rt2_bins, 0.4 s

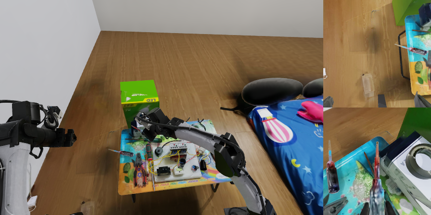R 417 101 127, 40 60 -70, 83 -56 -1, 16. L 277 409 315, 48 -1 -88, -3 -100 0, 92. Camera -106 27 887, 67 -3 -74, -6 -100 -2

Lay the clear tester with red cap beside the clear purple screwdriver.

0 126 168 68 132 128 157 255 128 128 128 128 128 128 0
